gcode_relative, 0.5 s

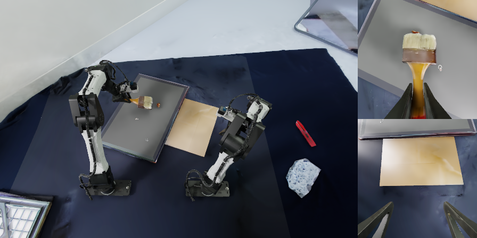R 286 -320 106, 21 56 -80, 93 -36 0, 93. L 451 182 98, 6 -49 -87, -100 -8 -2, 23. Camera -187 -98 956, 52 0 -86, 1 -100 0

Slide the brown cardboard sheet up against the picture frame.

T1 G91 G1 X-0.1 Y-1.3 Z1.3 A0.6 B-0.3 C0.1 S93.9
T2 G91 G1 X0.8 Y0.0 Z1.6 A0.0 B-0.6 C-0.2 S0.0
